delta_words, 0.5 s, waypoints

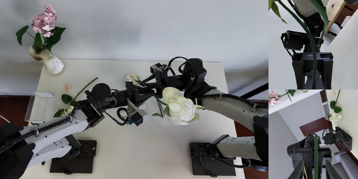R 42 569 223, -99 8 -11, 12 93 -35, 38. L 68 555 194, 98 3 21, 5 92 -38, 3. Camera 786, 1 94 35, 100 -1 0

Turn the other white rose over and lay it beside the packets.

R up 2 away 3 tipaway 0 open 2 L right 1 up 1 near 1 cw 1 close 3
